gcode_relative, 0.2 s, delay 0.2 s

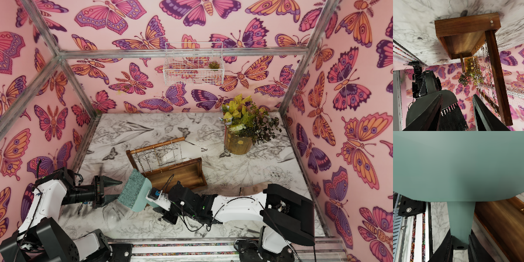R 137 102 121, 21 81 -55, 96 -27 -3, 21. L 190 245 168, 32 -80 -50, 95 28 15, 48. Camera -121 -51 885, 63 0 -77, -2 -100 -1

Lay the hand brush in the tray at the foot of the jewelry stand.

T1 G91 G1 X-4.3 Y-5.0 Z-3.7 A-5.2 B4.6 C-4.3 S0.0
T2 G91 G1 X0.1 Y0.2 Z1.0 A-0.3 B-0.1 C0.1 S48.4
